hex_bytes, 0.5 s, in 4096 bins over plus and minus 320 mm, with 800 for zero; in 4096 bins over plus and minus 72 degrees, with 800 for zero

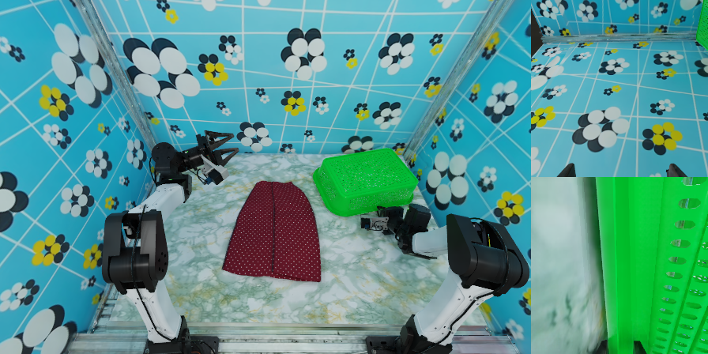R 436 781 486, -10 50 86, -9 -86 49, 16. L -103 461 517, 93 -13 34, 12 99 6, 59. Camera 797, -1 76 64, 100 1 0

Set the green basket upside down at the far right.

8037FF78D7FA7FA800B788008038037FF807809597
